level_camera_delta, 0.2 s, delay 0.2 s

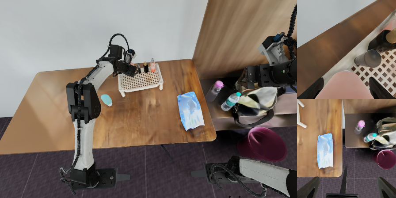R 341 379 285, -3 88 48, 100 1 4, 94. L -155 616 593, 34 78 52, 84 -1 -54, 73. Camera 700, -7 86 51, 100 8 0

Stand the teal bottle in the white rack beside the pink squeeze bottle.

R500500500 L478436463500496500501
